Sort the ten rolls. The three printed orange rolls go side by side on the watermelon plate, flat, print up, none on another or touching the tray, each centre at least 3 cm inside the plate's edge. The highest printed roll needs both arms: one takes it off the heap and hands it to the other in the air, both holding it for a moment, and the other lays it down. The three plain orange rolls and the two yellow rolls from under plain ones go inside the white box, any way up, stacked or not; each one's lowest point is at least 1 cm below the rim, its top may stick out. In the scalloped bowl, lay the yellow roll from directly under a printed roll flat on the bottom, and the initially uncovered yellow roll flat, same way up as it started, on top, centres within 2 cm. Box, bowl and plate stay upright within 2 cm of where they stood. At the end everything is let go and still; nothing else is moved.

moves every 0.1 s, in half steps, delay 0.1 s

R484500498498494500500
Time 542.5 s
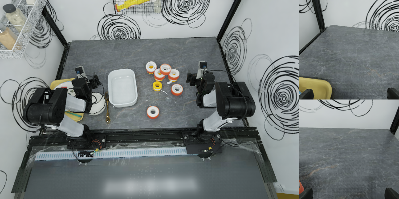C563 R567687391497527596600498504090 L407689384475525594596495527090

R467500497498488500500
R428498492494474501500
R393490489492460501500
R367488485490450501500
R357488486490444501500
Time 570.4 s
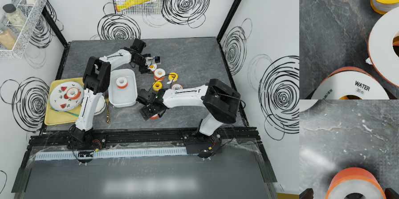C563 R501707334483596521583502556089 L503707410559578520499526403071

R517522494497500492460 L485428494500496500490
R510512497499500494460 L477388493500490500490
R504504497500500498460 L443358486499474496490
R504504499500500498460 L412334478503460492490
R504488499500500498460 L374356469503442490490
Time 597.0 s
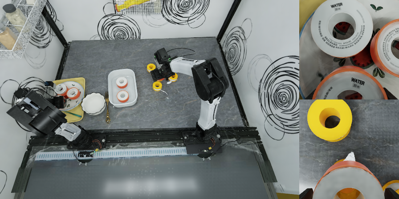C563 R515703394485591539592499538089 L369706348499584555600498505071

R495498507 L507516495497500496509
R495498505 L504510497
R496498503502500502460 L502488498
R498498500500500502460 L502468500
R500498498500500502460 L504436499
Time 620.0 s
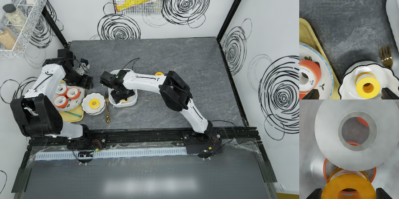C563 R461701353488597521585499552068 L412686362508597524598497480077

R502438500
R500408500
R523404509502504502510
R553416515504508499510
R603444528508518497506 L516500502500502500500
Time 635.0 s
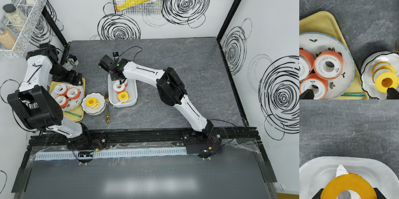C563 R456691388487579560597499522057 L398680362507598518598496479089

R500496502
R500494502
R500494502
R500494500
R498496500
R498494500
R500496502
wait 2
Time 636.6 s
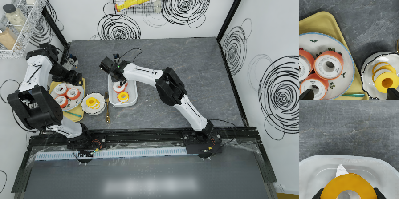C563 R456695388488579560597498523057 L398680362507598518598496479089

R498532502
R498520502
R498514502
R498512502
R500512500
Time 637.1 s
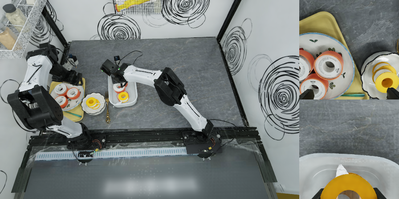C563 R456698388487579560597499523057 L398680362507598518598496479089

R502514500
R502512498500500498514
R504510497500500498512
R502504498500500500511
hold
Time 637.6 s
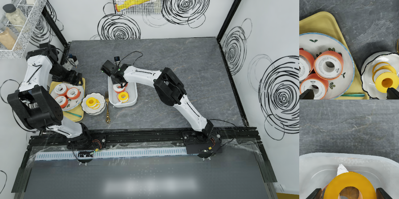C563 R456699388487579560597499522068 L398680362507598518598496479089

R502484498
R504468497
R513432490496498499500
R520394485492496497500
R550372467483488496522
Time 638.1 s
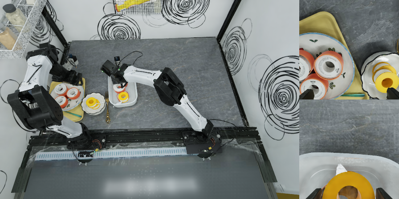C563 R456698388489579560597497523068 L398680362507598518598496479089

R580360448475482495522
R611380430467476495512
R626410419460472491500
R617454417458472490500
R600482419460472490500
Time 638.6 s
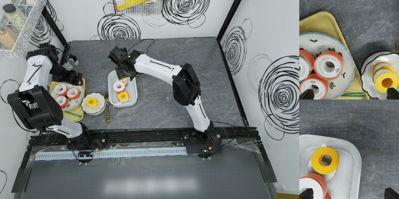C563 R473679381487587548595496532089 L398680362507598518598496479089

R573492431467476493500
R554490440473480496500
R528478458482486503500
R516474469489490506500
R509472477491494507500
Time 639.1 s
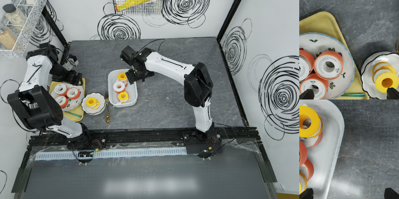C563 R485680373490594532591496542089 L398680362507598518598496479089

R507472481493496505500
R508472483495498505500
R508472483495498507500
R506472487497498507500
R503478492
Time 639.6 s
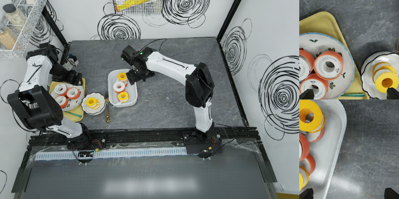C563 R485679371488595530590498544089 L398680362507598518598496479089

R501492496
R500504498
R498504502
R497504505
R497504505
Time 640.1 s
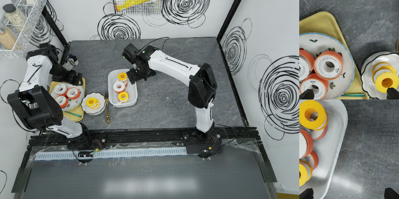C563 R486676370486595528590500544089 L398680362507598518598496479089

R497502505
R497502505
R497502505
R498504502
R500508502
R500508502
R500506502
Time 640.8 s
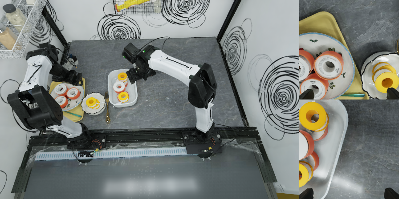C563 R486676371486595529590500544089 L398680362507598518598496479089

R500504502
hold
hold
hold
hold
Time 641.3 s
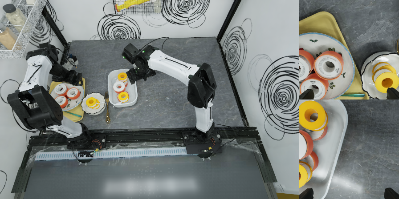C563 R486677371486595528590500544089 L398680362507598518598496479089

hold
hold
hold
hold
hold
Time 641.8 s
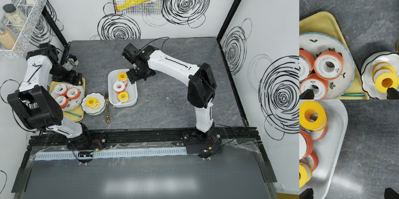C563 R486677371486595528590500544089 L398680362507598518598496479089

hold
hold
hold
hold
hold
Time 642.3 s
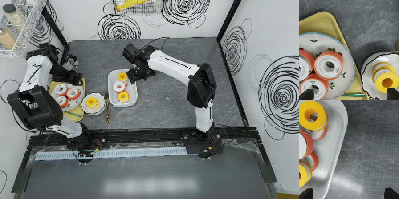C563 R486677371486595528590500544089 L398680362507598518598496479089

done
